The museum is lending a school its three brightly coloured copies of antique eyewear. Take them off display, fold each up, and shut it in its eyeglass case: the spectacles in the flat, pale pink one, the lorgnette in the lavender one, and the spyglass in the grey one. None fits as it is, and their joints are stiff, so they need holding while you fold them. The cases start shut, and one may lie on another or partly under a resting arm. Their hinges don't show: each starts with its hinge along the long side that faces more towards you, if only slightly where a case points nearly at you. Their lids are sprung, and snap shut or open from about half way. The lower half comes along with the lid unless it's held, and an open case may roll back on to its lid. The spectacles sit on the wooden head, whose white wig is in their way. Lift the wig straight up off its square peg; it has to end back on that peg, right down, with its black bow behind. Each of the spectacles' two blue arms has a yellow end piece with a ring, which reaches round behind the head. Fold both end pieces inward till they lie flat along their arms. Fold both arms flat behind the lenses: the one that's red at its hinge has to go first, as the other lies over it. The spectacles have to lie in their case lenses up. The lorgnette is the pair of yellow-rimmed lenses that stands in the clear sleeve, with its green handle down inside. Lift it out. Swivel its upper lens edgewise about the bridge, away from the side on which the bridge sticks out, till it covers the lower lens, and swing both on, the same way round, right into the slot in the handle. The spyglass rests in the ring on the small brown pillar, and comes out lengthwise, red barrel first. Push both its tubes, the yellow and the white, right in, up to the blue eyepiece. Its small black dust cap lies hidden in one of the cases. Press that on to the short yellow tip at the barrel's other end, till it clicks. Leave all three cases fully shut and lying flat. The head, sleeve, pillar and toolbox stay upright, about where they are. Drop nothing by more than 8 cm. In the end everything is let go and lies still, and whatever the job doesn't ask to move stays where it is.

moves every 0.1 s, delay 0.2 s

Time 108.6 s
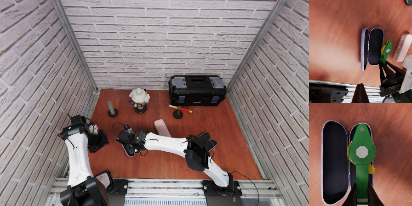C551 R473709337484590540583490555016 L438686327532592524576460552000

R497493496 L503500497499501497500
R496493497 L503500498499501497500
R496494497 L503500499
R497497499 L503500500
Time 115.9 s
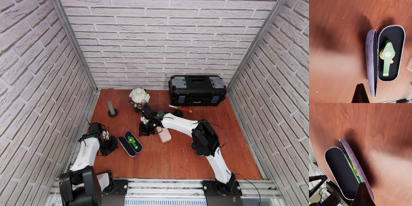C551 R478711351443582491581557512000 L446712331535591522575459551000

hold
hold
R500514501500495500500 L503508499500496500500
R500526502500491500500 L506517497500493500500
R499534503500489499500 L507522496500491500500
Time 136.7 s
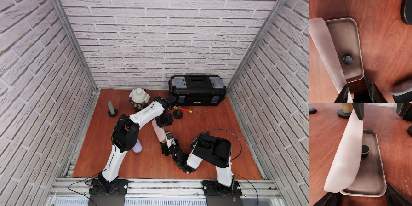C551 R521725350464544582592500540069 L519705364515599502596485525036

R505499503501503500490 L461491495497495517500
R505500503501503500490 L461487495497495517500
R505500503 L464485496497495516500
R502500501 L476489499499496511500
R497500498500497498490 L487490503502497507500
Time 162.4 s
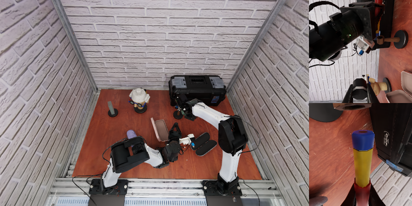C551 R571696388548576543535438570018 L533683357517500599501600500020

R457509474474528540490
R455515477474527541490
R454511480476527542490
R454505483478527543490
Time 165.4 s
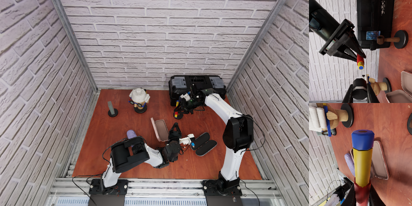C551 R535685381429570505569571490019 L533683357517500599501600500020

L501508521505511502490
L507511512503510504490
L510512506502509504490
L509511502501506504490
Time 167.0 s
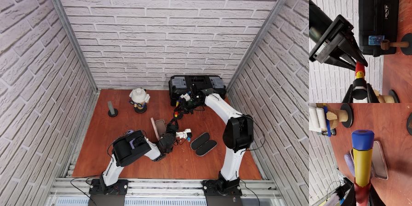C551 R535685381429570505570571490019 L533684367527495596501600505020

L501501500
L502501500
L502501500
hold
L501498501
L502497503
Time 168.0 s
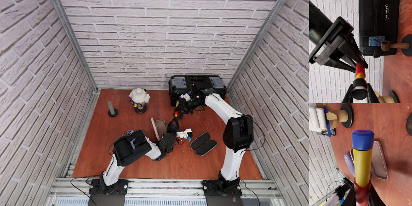C551 R535685381429570505570571490019 L534683368527495596501600505020

R500500497 L500501506
R500500497 L500501506
R500500497 L499501505
R499500496 L499501505
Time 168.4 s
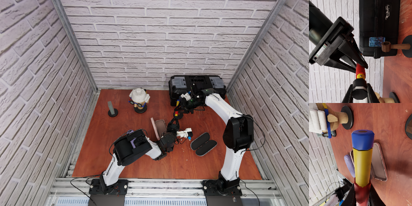C551 R536685382429570506570571491019 L534683369528494596501600505020

R499500496 L498501504
R499500496 L498501504
R499500496 L498501504
R499500497 L498501503
R498500496 L498501503
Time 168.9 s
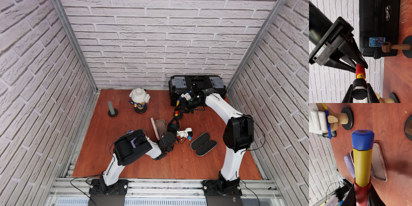C551 R536685382429571507570571491019 L534683369528494596501600505020

R498500496 L498501502
R498500496 L498501502
R498500495 L498501502
R498500496 L498501502
R498500496 L497501502
R498500496 L497502502
R498500496 L496502502
R498500495 L496503502
R498500495 L496503502
R498500495 L495503502
R498500495 L496503501
R498500495 L496504501
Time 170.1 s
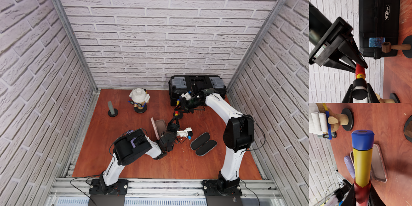C551 R536685383430571508570571491019 L534684370529495596501600505020

R498500495 L496504501
R498500495 L496504501
R498500495 L496504501
R498500495 L496504501
R498500494 L496504501
R498500494 L496503501
R498500495 L496503501
R498500495 L496503501
R498500494 L496503499
R498500494 L496503498
R498500494 L496503497
R498500495497500500490 L497502495
R498500495 L497502494
R499500495 L497502493
R498500495 L497502493
R498500495 L497502492
R498500495 L497501493
R498500496 L497501493
R498500496 L497501494
R498500497 L496501494
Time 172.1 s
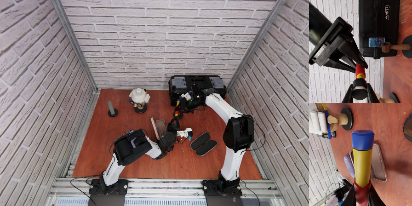C551 R536685383430571507570571491019 L535684369528495596501600505020

R498500497 L496501494
R498500497 L497501494
R498500497 L496501494
R498500497 L497501494
R498499497 L496501494
R498500497 L496501494
R498500497 L496501491
R498499497 L495502487
R498499497 L495502486
R498499500 L495500486
R500497507503501502490 L496500487
R502497511504501502490 L498500488
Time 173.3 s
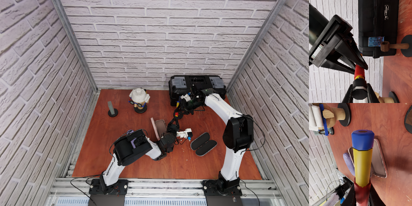C551 R535685379430572502571569488019 L534684368527495596501600505020

R502497510504501502490 L498500490
R502497510504501501490 L499500492
R502498509504501501490 L499500493
R501498509504501501490 L500500494
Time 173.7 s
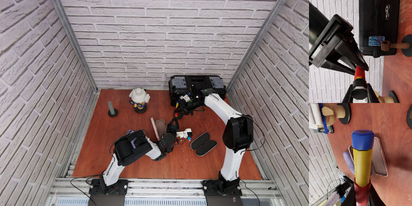C551 R535685379430571502571570488019 L533684368527494596502600505020

R501498508503501501490 L501500495
R502499506 L501500495
R502500504 L502501495
R503501503 L502502494
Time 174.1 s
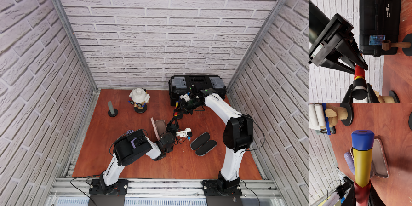C551 R535685380429570503570571489019 L533684369526494596502600506020

R503501502 L502502494
R502502501 L502502493
R501502500 L502502493
L501502493
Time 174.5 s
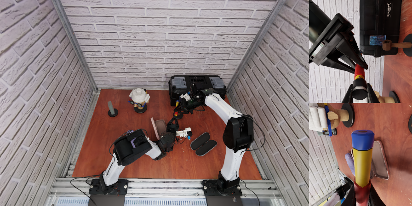C551 R535684381428570505569572490019 L533683369527494596502600506020

L501502494
L500502496
L500502496
L500502497
L500502498
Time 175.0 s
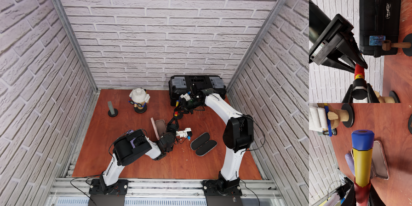C551 R535684381428570505569572490019 L533683369527494596502600505020

hold
L500496501
L500492501502500496490
L500492501502500496490
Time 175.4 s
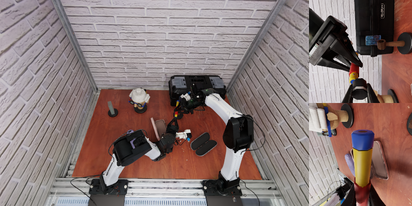C551 R535684381429570505569571489019 L533686368528497596498600503020

L500492501502500496490
L500493501502500497490
L501494501502500497490
L501496500
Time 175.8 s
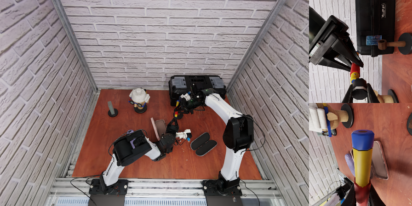C551 R535684381429570505569571489019 L533685368528496596499600504020

L501498500
hold
hold
L501502501
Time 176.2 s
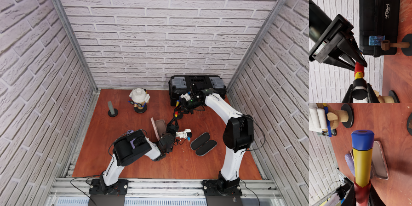C551 R535684381429570505569571489019 L533684368527494596502600506020

L501502501
L501502501
L501502501
L501502500
L501503500
L500503500
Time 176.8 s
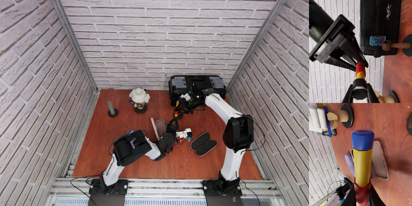C551 R536685381429570505569571489019 L533683368527494596503600506020

L500503501
L500503500
L500503500
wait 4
L500501500
L501500501
L501500502
L501500502
L501500503
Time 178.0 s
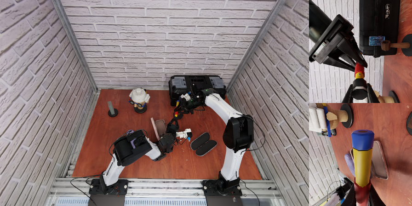C551 R536685381429570505570571489019 L533684368527494596502600506020

L501500504
L501499505
L501499505
L501499505
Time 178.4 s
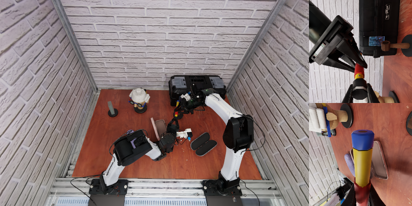C551 R536685381429570505570571489019 L534684368527494596502600506020

L501499505
L501500503
L501500503
L500499502
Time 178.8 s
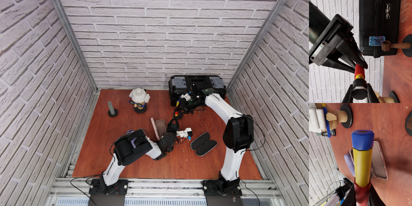C551 R536685381429571505570571489019 L534684369527494596501600506020

L500499502
hold
hold
hold
hold
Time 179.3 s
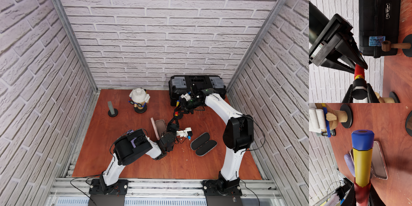C551 R536685381429571505570571489019 L534684370527494596501600506020

hold
L500499502
R499500499 L500499503
R498500496499499501490 L500499505
R497500494498498501490 L499499506500499500490
R495501490496498501490 L498498508500498499490
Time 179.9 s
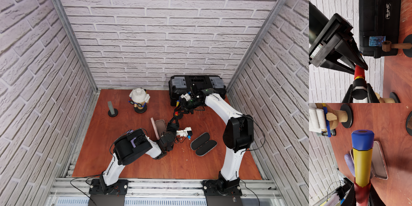C551 R536685381429570505570571489019 L534684370527494596501600506020

R493501486495497502490 L497498509
R492501483493497502490 L495498510500497499490
R491502481492496502490 L494498510500497499490
R489503478491496503490 L493497510500496498490
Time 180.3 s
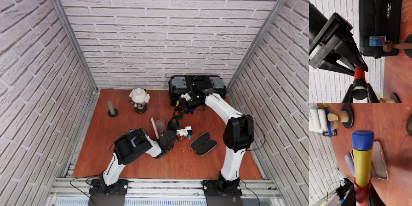C551 R536684381429570506569571490019 L534683372527495596501600505020

R488503474490495503490 L492497511500496498490
R488503473489495503490 L492497510501496498490
R487504472488495503490 L492497510501496498490
R488504471488495503490 L492497510501496498490
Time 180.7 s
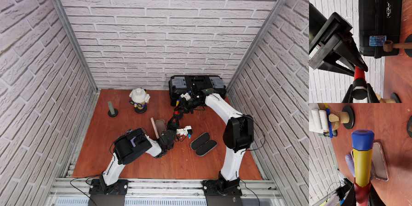C551 R535684382429570506569572491019 L534683372527495596501600505020

R488504471488495503490 L492497509501496498490
R488504471488495503490 L492497509501496498490
R488504471488495503490 L492497509501496498490
R490503476490496502490 L494498507500497498490
R493503480492497502490 L496498505500498498490
R495502486494498501490 L498499502500499499490
R498502491496499500490 L499500500
R500502494497499499490 L500501499500500499490
R502501498499500499490 L502501497500501499490
R502501498 L502501497
R501501497 L501501497
R501502497 L501501498
R502502496 L501501498
R502502497 L501501497
R502502496 L501501498
R501502496 L501501498
R501501497 L501501498
R501501498 L501501498
R501501498
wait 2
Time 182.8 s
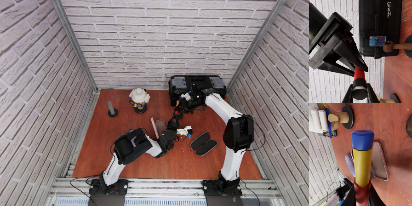C551 R536684382429570506569571490019 L534683372527495596501600505020

hold
L499500499500500500521
L499500499500500500521
L499500499500500500516
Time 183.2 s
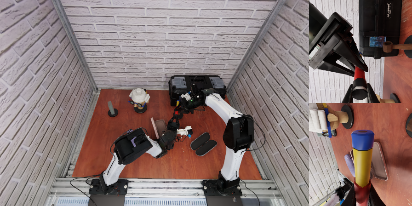C551 R536685381429570505570571490019 L534683372527495596501600505022

R499499503 L499501500
R499499503 L496502490499500500500
R499499503 L494504479498500499500
R504498515523494503490 L496512478490500490500
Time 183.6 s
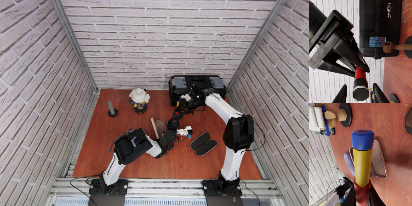C551 R536685380429571504570570489019 L534684372527494596502600505040

R509497527545488506490 L501512481483500480500
R516496527555485508490 L507514492475499472500
R520490528559484509490 L509513500471499467500
R522487526559484509490 L514510505469499464500
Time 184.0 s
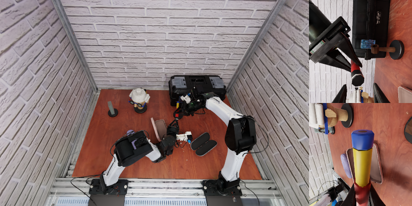C551 R538689381428568511569572505018 L535691365531503595510599494040

R520488522558483508490 L519507506469500462500
R520489518557483508490 L520505507469501461500
R520489516557483508490 L520504508469501461500
R520488513557483507490 L521502508469501461460
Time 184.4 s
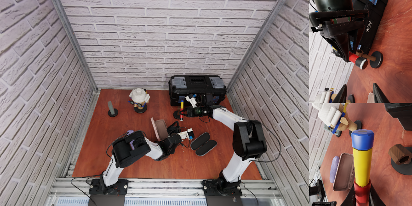C551 R546693384421553529561564547019 L540697365535519592541585467040

R521490511557483507490 L522501508470502461460
R521497509555483506490 L523502507470502462483
R523506505552483505490 L523506507470503464500
R522511503545486504490 L522510508472503468500
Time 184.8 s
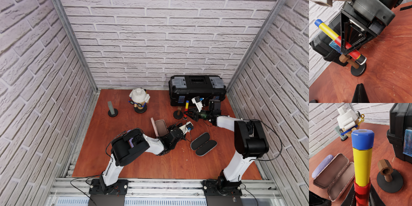C551 R555695387412527539547533582019 L546699368547530583569546444000

R520513501540488504490 L519513508474503471500
R514521500526492503490 L513512508481502480500
R510529499514495502490 L508507508487500487500
R505526499506497501490 L506499507494500493500
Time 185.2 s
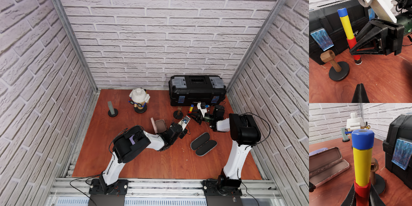C551 R561702389408512537538507592019 L551702370557534575576512436000

R504522501504498501490 L505495506498500496500
R504516503503499501490 L504495505
R504514504 L502495506
R504511503 L502495506
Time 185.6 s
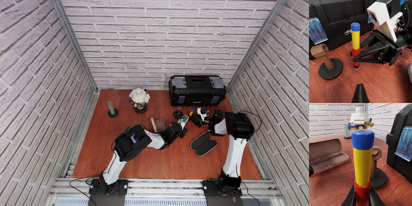C551 R562710388406508534534501594019 L552704370560535571576500435000

R504509503 L501495506
R504507503 L501496505
R504506503 L499500503
R504505503 L499502502
